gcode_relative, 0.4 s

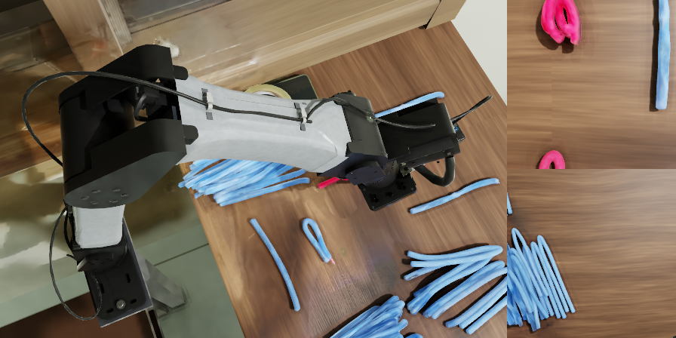R 280 -272 313, 48 -3 -88, -3 -100 1, 92. L 430 151 70, 42 2 -91, -1 -100 -2, 33. Camera 154 4 758, 13 32 -94, 92 -38 0

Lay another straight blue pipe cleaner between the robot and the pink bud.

T1 G91 G1 X-0.1 Y-0.1 Z-0.3
T2 G91 G1 X-55.1 Y22.5 Z-8.2 A-0.1 B-0.3 C-0.9 S34.3
